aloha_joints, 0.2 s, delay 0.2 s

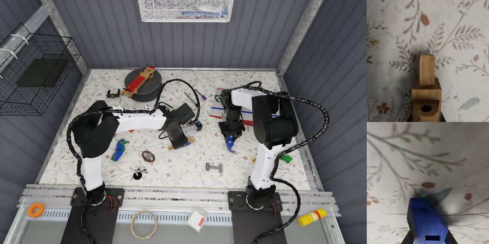R joints 15 109 69 -65 -1 6, 260 -235 19, -26 -4 -97, 15 -99 1, 32. L joints -52 111 73 -38 5 13, 237 -18 20, 9 -23 -97, -91 -41 2, 22. Camera -189 -47 818, 56 3 -83, 3 -100 -1
[-0.906, 1.933, 1.270, -0.667, 0.082, 0.233, 0.23, 0.254, 1.897, 1.203, -1.136, -0.024, 0.100, 0.35]

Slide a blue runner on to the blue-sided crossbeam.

[-0.814, 1.892, 1.337, -0.832, 0.147, 0.260, 0.00, 0.303, 1.773, 1.200, -1.019, -0.078, -0.012, 0.00]
